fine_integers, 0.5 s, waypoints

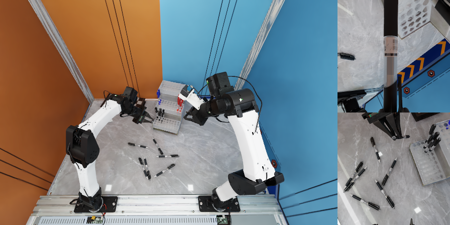R 264 -138 397, 36 56 -74, 83 -56 -3, 27. L 384 44 204, 3 -71 -70, 74 -46 49, 15. Camera -126 -55 878, 65 0 -76, 0 -100 0
26380,-13831,39703,-23402,-12217,-8797,2673,38441,4429,20355,21731,9803,-3741,1522

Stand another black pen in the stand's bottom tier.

26380,-13841,39706,-23402,-12220,-8800,2762,46916,6071,22788,15360,13829,-9367,0
